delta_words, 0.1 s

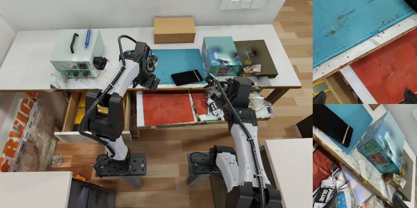R 265 668 450, 2 54 84, 65 -65 40, 63. L -59 731 514, 16 95 26, 88 -2 -48, 91. Camera 871, -2 87 48, 100 2 0

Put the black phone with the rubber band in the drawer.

R right 33 up 11 away 4 cw 8 tipleft 7 open 1 L right 49 up 10 away 24 tipaway 4 cw 13 tipright 3 open 1
